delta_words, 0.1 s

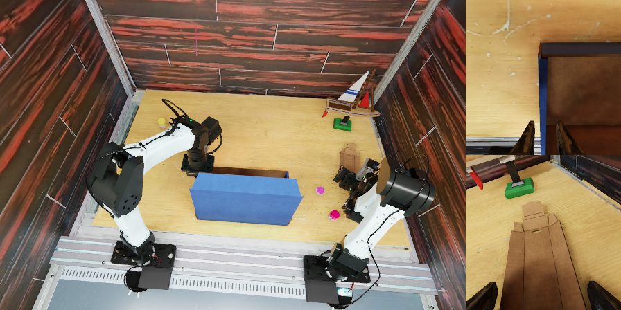R 476 859 482, 24 43 87, 91 20 -35, 91. L -105 785 423, 1 100 -5, 100 -1 -7, 22. Camera 883, 1 84 55, 100 -1 0

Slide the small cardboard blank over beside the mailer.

R left 14 down 5 away 3 tipnear 1 open 1 L right 0 open 1
